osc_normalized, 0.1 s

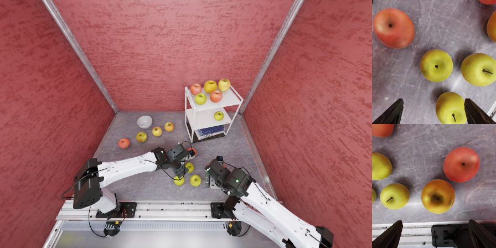R 122 -228 126, 30 1 -95, -5 -100 -3, 91. L 205 -46 101, 20 -35 -92, -85 -52 1, 77. Camera -52 -62 799, 64 -1 -77, 0 -100 1

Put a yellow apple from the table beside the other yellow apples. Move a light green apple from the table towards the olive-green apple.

[-0.004, -0.007, -0.018, -0.003, 0.003, 0.001, -1.00, 0.003, -0.010, -0.012, -0.001, 0.000, -0.004, -0.71]
